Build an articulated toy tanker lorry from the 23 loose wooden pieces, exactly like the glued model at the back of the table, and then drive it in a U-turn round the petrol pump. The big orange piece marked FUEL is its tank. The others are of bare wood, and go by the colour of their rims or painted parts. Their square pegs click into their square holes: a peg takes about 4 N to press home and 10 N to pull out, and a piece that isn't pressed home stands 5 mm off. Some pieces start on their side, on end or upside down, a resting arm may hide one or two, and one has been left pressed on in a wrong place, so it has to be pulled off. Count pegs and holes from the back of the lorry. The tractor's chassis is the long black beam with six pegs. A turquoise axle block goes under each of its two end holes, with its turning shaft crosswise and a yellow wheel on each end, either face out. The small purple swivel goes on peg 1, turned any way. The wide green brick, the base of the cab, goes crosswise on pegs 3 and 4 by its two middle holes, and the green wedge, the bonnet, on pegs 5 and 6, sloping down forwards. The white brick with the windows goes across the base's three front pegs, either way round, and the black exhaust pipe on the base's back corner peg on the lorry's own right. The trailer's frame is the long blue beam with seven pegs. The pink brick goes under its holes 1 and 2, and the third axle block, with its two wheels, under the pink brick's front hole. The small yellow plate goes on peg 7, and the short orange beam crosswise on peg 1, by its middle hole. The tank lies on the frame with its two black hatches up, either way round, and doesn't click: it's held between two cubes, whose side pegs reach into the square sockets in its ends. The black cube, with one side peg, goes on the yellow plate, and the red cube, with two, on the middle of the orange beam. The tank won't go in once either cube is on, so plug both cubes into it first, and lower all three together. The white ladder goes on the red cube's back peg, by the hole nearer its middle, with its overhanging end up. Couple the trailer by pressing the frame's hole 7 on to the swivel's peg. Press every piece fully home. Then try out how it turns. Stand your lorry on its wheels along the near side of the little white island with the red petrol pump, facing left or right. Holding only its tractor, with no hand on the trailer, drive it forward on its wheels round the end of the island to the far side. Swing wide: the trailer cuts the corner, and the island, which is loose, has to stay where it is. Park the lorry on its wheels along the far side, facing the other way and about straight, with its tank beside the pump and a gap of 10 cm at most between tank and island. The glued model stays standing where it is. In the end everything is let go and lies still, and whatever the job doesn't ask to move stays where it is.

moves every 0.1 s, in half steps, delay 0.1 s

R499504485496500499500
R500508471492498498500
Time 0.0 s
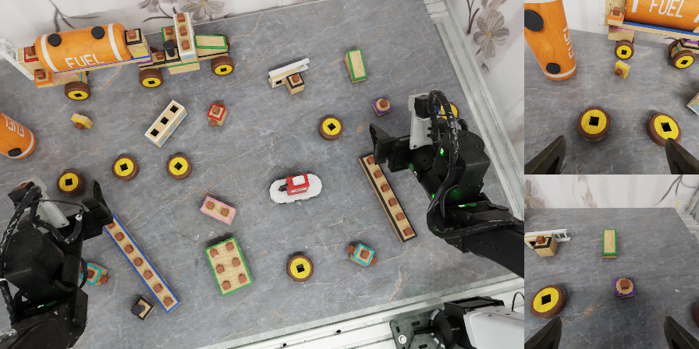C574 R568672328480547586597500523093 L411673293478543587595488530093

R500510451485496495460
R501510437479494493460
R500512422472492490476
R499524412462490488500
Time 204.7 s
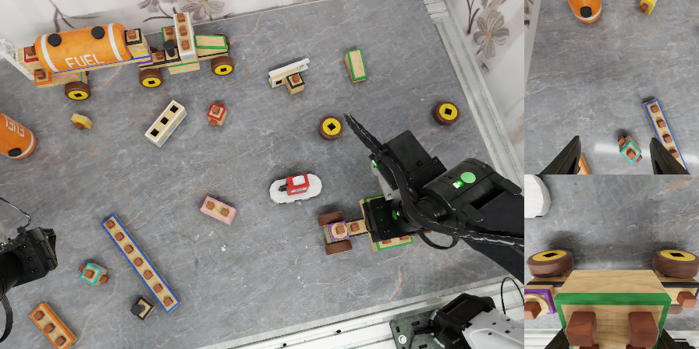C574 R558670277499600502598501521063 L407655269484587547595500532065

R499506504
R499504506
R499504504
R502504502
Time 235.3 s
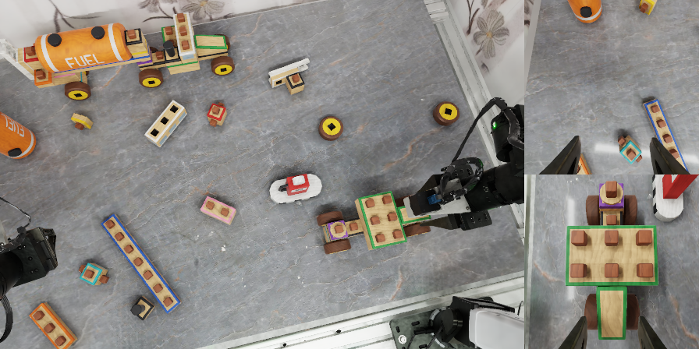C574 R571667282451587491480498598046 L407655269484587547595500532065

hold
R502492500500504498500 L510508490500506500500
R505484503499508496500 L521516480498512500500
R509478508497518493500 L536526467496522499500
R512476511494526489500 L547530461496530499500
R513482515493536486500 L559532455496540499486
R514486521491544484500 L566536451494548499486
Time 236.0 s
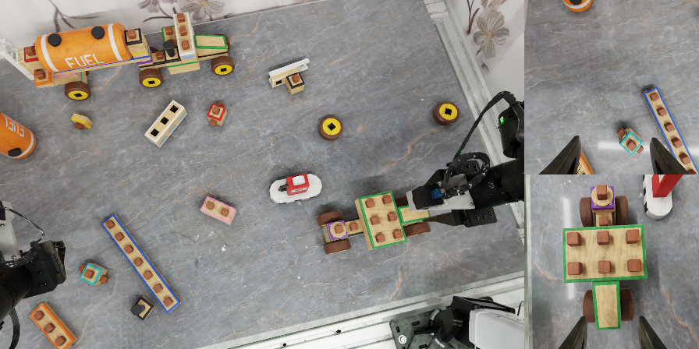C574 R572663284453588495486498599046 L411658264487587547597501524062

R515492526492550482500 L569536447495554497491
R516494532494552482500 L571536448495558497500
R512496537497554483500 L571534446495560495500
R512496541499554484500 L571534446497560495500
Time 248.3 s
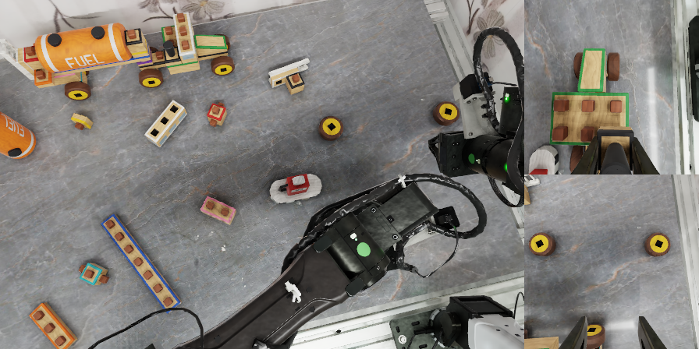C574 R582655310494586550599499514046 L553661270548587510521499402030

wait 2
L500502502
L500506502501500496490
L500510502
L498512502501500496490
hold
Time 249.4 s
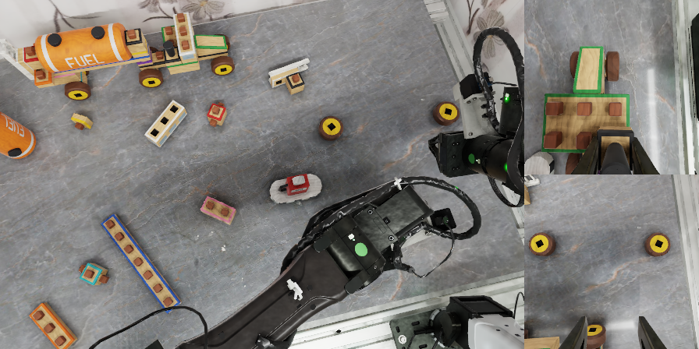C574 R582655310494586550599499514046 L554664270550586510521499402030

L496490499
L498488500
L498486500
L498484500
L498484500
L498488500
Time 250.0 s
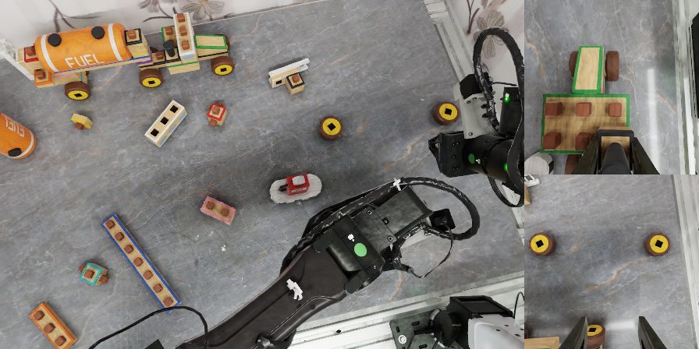C574 R582655310494586550599499514046 L554664270550586510521499402030

L498494500
hold
L498504500
L498504500
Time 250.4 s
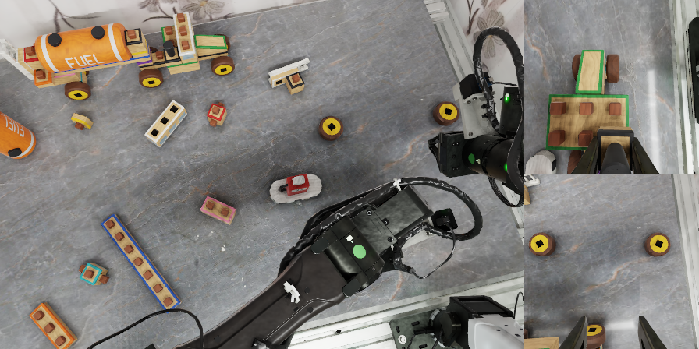C574 R582655310494586550599499514046 L554663270551586510521500402030

L498504500
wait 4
L500504500
L500506500
L500508500
L500510500
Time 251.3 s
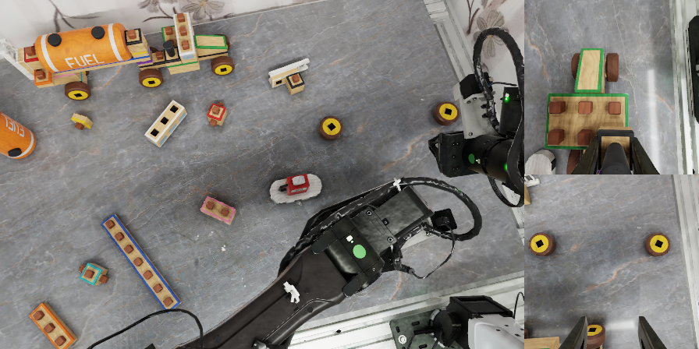C574 R582655310494586550599499514046 L554663270550586510521499402030

L502510500
L504508501
L503510503500500500490
L503512503
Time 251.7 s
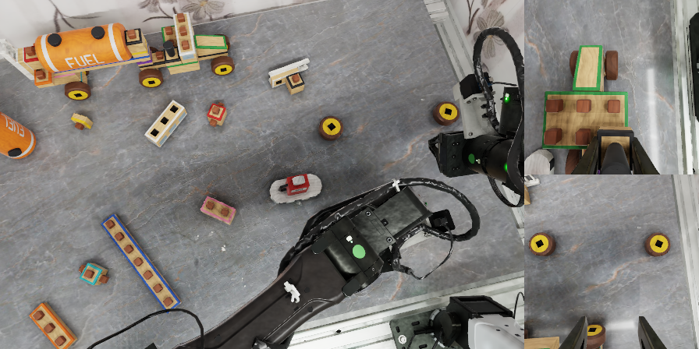C574 R582655310494586550599499514046 L553664270550586510521499402030

L504512501
L504512501
L503512503
L503512503
L504512501
L504512501
L502512500
L500512500
L500510500
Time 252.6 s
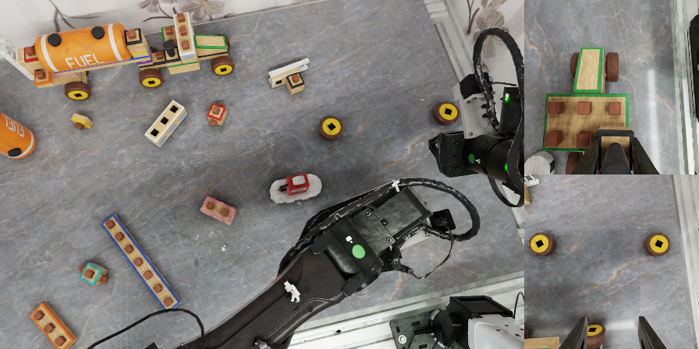C574 R582655310494586550599499514046 L554664270551586510520500402030

L498510500
L498508500
L498508500
L498508500
L498508500
L498508498
L498504500
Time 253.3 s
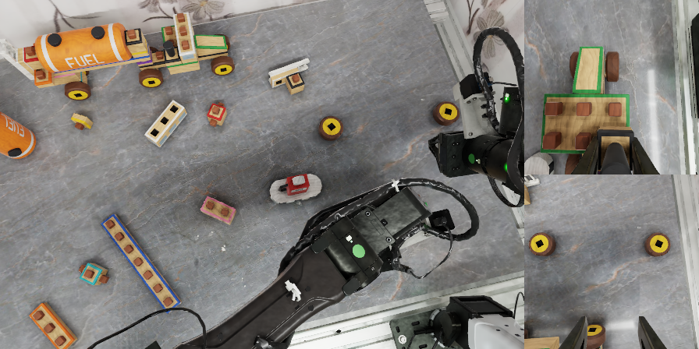C574 R582655310494586550599499514046 L554665270550586510521499402030

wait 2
L495512497497500505490
L489524494496500509490
L484534490494500511490
L480544490493500513490
L476550487493498515490
L472558486490498516490
L472554486490498516490
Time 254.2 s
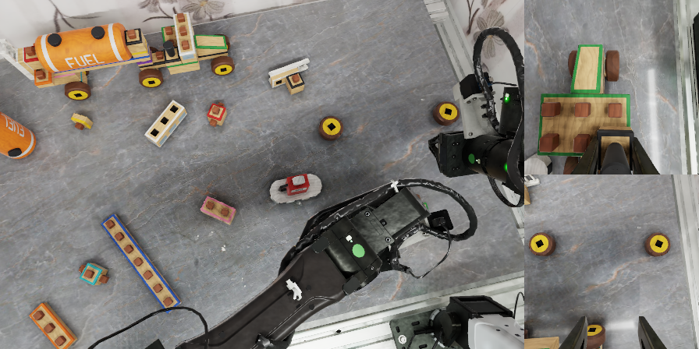C574 R582655310494586550599499514046 L554666270550586510521499402031

L474548486490498516490
L482532490494500511490
L489516494496500507490
L495506497497500503490
L500496500500500500490
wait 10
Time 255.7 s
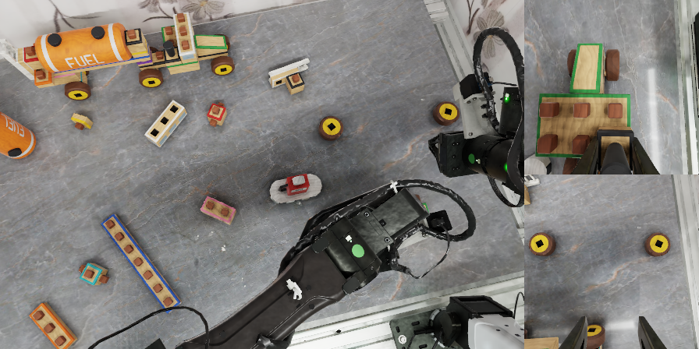C574 R582655310494586550599499514046 L554666270550586510520499402031

hold
hold
hold
hold
hold
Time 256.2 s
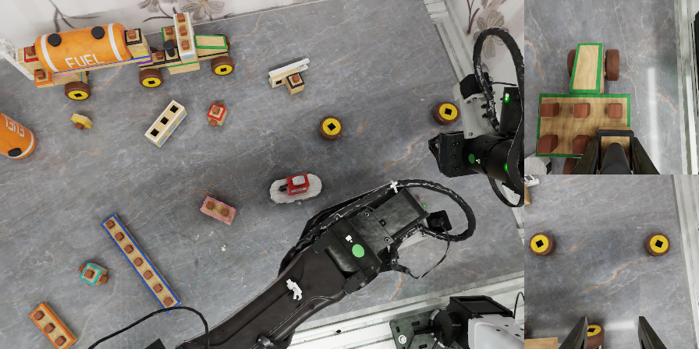C574 R582655310494586550599499514046 L553666270549586510521499402031

L504496501
hold
L504498501500500498514
L502498500500500498506
L502498500500500498505
L504498501
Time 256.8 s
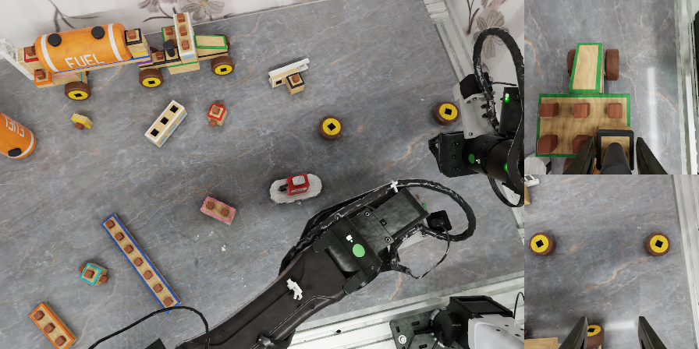C574 R582655310494586550599499514046 L553666270549587509520499402038

L502498502
L502498502
hold
L500490502
L498482502
L494470501
L490456500
L488448499
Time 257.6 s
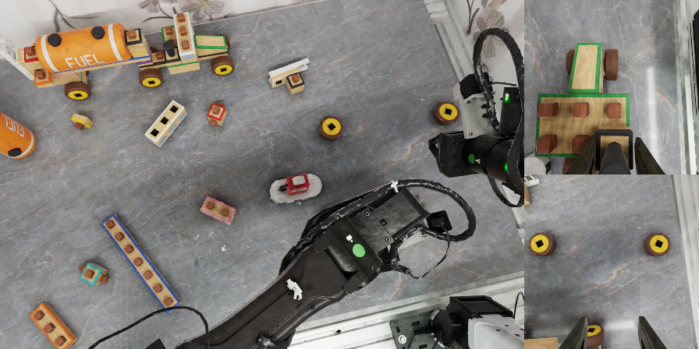C574 R582655310494586550599499514046 L553666269549587509520499402037

L486442499
L486448499
L487454501
L489456504
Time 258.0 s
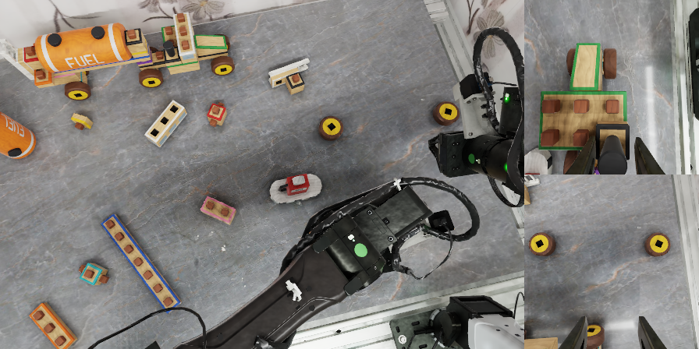C574 R582655310494586550599499514046 L553664269548587508520498402037

L491454504505500495500
L493454505505500495500
L493454505505500495500
L495458505505500495500
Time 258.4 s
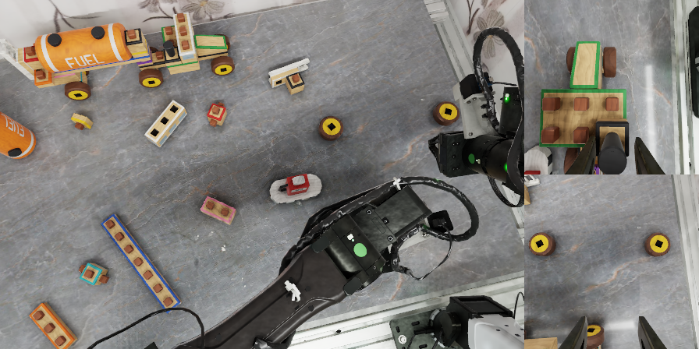C574 R582655310494586550599499514046 L552663269548587508520498402037

L497472503503500495500
L498492502
L498508500
L500514498
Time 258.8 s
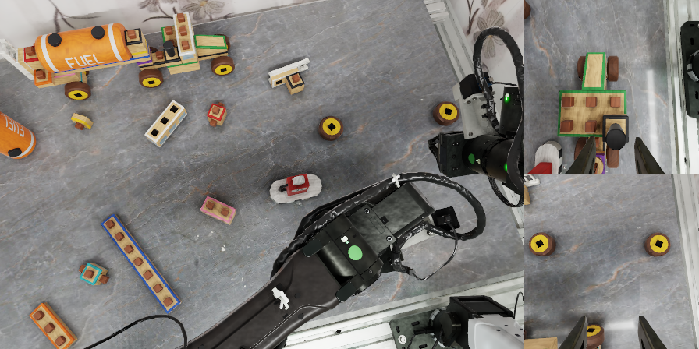C574 R582655310494586550599499514046 L552657270551586510520500402037

L500514498
L500514498
L500514498
L500514498
L500512500
L500512500
L500510500
L500510500
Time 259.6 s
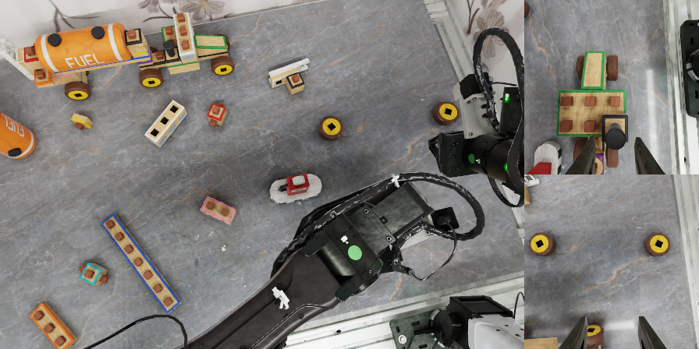C574 R582655310494586550599499514046 L551657269551586510520499402037

L502508500
L502504502
L502504502
L502504500
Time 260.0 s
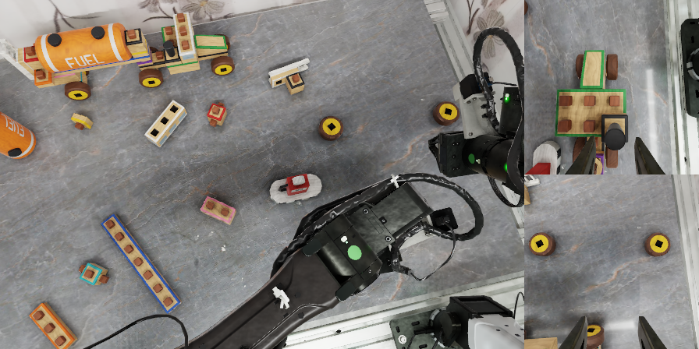C574 R582655310494586550599499514046 L551658269550586510520499402037

L500504500
L502510500
L504516501
L506520499500498502500
L506524499
L506522499
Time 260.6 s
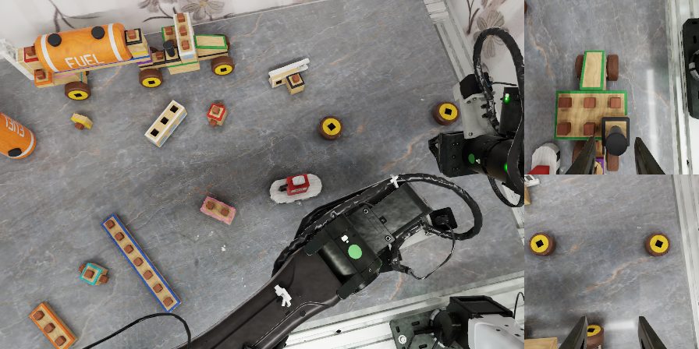C574 R582655310494586550599499514046 L552659270551586510520499402037

L507522497501500504500
L509522498
L509520498
L508518500
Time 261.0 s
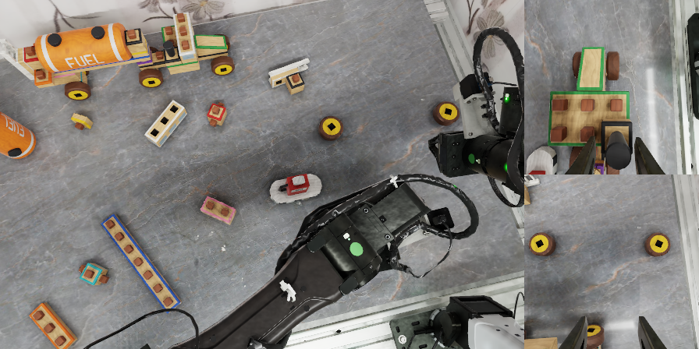C574 R582655310494586550599499514046 L552663270550586509520499402037

L508514500
L506510499
L505510497
L503510497
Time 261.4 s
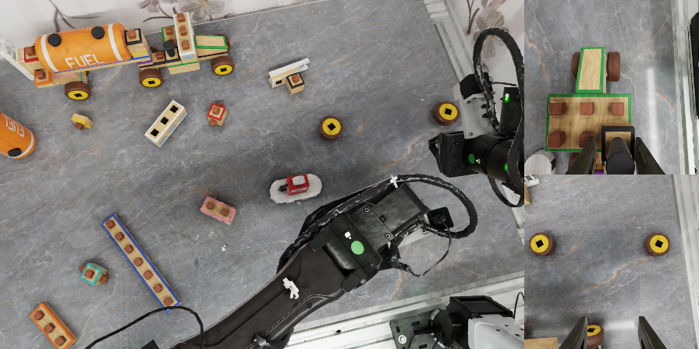C574 R582655310494586550599499514046 L553664270550586509520499402037

L503508497
L502508498
L500504498
hold
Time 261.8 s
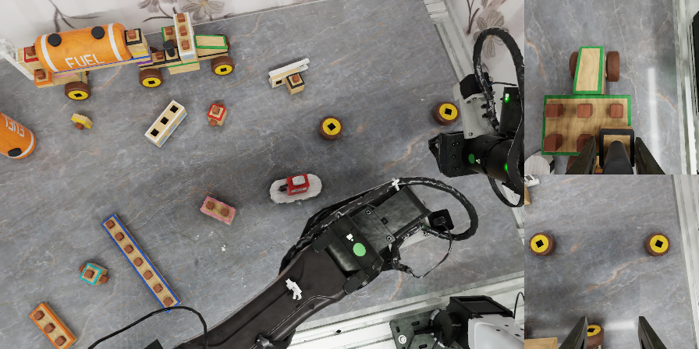C574 R582655310494586550599499514046 L553665270549587510520500402037

hold
hold
hold
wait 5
L500498500500498500463
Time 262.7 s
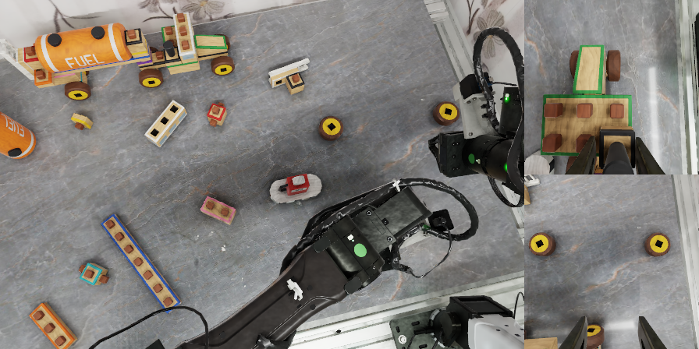C574 R582655310494586550599499514046 L553665270549587510521500402037

L500496498500500500463
L500496500500498500470
L500496500500500500470
L500496500500500500470
L500496500
hold
hold
hold
L491514496497500505490
L484530490494498511490
L476544487491498514490
L469556483490498520490
L463566480487498524490
L460576477486498526490
L460574477486500526490
L460574477484500525490
L473552482490500518490
L486528491494500509490
L493514494497500503490
L500500498500500500490
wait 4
L500500500500500500514
L500500498500500500507
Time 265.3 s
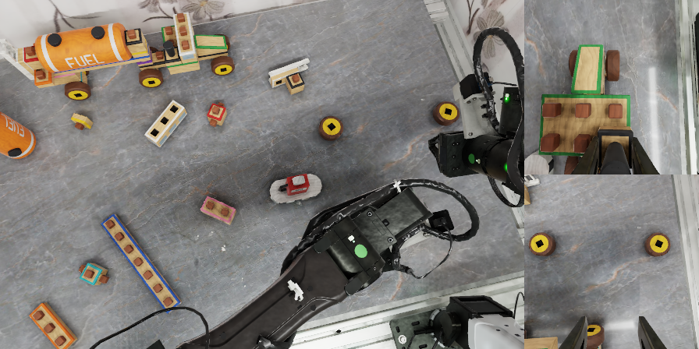C574 R582655310494586550599499514046 L553665270548587510521500402030

L500502500500500500506
hold
hold
hold
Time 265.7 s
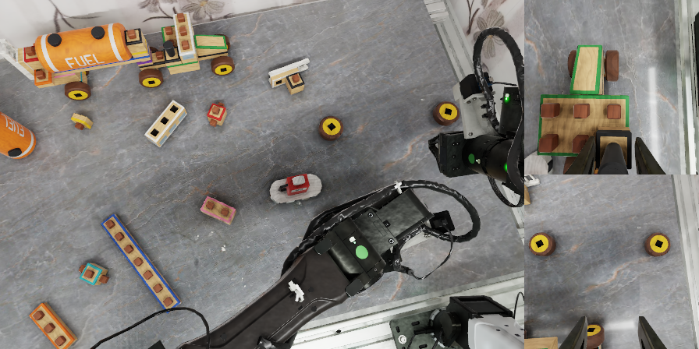C574 R582655310494586550599499514046 L554665270548587510521500402037

hold
L496494501
L494486501
L490472498
L488460497
L488448497
L490436500
L494438499503502495500
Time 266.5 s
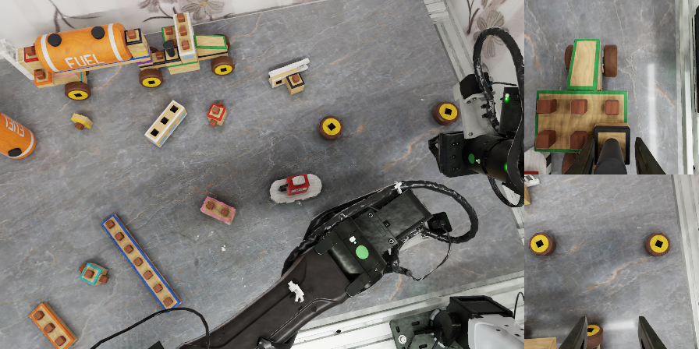C574 R582655310494586550599499514046 L552666269546588509521499402037

L498442502504502493500
L500450502504502493500
L500454502504502493500
L502456502504502493500
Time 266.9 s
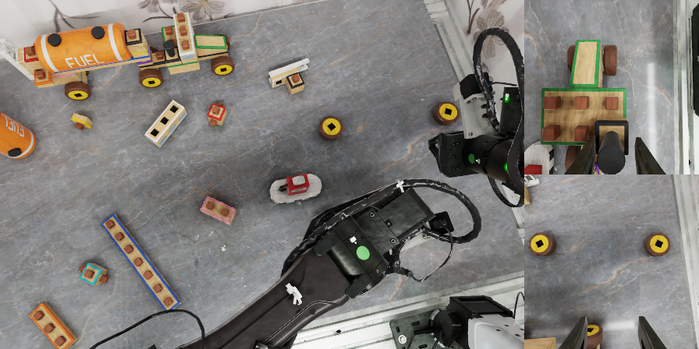C574 R582655310494586550599499514046 L551664268545589509521499402037

L502456502504502493500
L502460502504502493500
L502472502501502494500
L502490502
